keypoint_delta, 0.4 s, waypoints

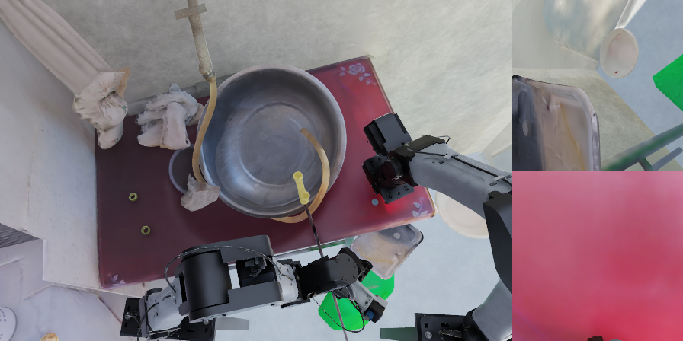R 168 842 314, -8 98 19, 39 21 -90, 0. L 129 904 134, 73 64 25, -46 73 -51, 8. Camera 855, -13 91 39, 99 14 0

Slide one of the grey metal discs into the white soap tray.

R520503452504503493504501492 L500500500504494504496506495
